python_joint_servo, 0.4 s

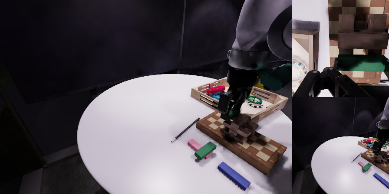R joints 21 2 -6 -137 -2 139 15, 475 134 88, -1 0 -100, -10 100 0, 74. Camera 257 557 387, 78 -38 -49, -46 -89 -4
arm.servo_j([0.373, 0.040, -0.097, -2.399, -0.041, 2.420, 0.254])
arm.gripper.move(0.074)

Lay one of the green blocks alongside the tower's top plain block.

arm.servo_j([0.367, 0.046, -0.090, -2.393, -0.035, 2.419, 0.249])
arm.gripper.move(0.049)
